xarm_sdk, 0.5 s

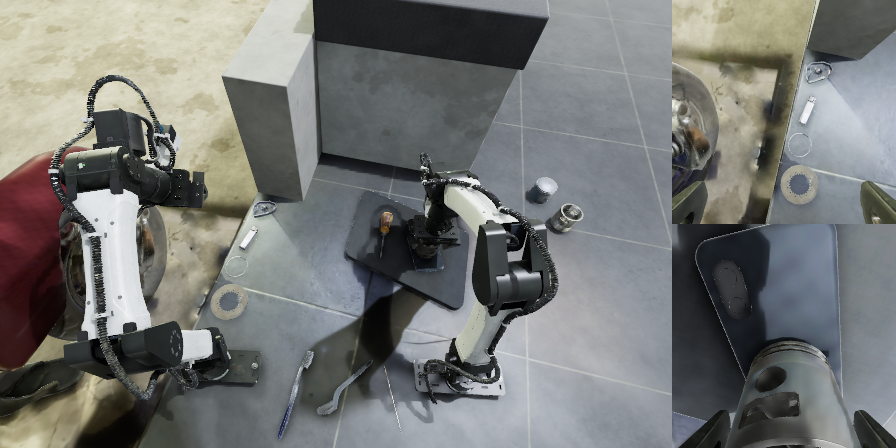R 312 -228 76, -4 -1 -100, 0 -100 1, 75. L 272 327 327, 50 1 -86, 0 -100 0, 94. Camera -144 -11 906, 52 3 -85, 5 -100 -1
right.set_servo_cartesian([312.4, -227.9, 75.6, 179.5, 2.4, -0.3])
right.set_gripper_position(678)
left.set_servo_cartesian([272.4, 327.2, 327.3, -179.7, -30.3, 0.1])
left.set_gripper_position(850)

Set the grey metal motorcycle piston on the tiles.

right.set_servo_cartesian([322.7, -229.0, 105.3, 180.1, 0.8, -1.8])
right.set_gripper_position(404)
